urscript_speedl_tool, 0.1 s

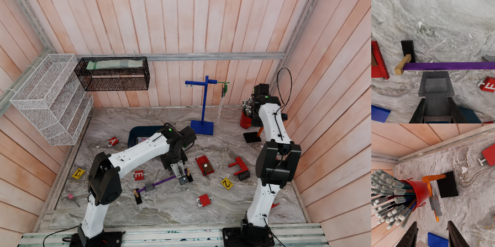R 360 697 593, 32 87 38, -13 44 -89, 38. L -51 769 381, -1 100 4, -91 1 -42, 28. Camera 893, 0 77 64, 100 0 0

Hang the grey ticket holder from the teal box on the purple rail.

speedl(in_tool([0.000, 0.000, 0.000, 0.00, 0.00, 0.00]), a=5) # right
rq_move(147) # right
speedl(in_tool([0.007, -0.005, 0.022, 0.00, 0.00, 0.00]), a=5) # left
rq_move(192) # left
